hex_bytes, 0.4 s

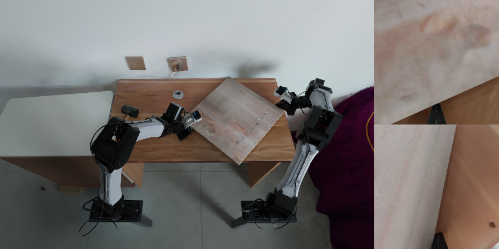R 453 891 614, -52 77 37, 51 -8 86, 0. L 4 891 475, 58 77 28, 42 2 -91, 0. Camera 905, -2 87 49, 100 2 0

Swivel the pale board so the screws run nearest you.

7565407A898C774922FFF8096897F57E1854801FFA
